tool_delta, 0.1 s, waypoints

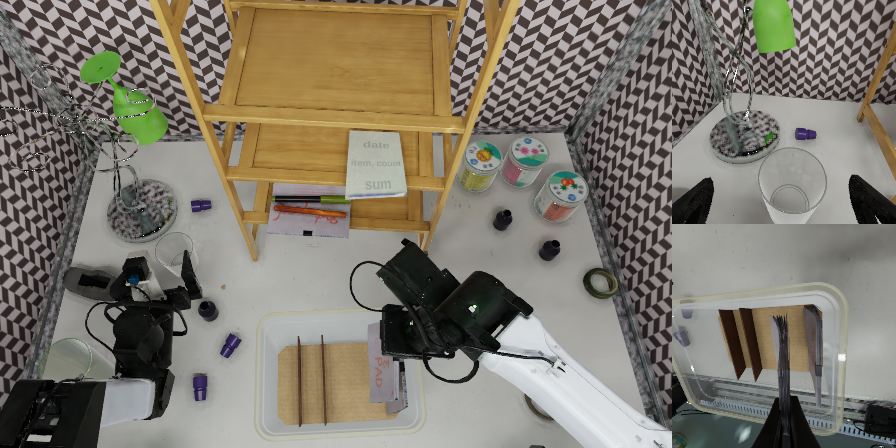R 86 739 189, -26 96 9, 96 26 -3, 7. L -326 816 354, -15 14 98, 99 -2 16, 95. Camera 941, -1 88 47, 100 1 0

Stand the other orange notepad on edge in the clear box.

R493514521494492494496
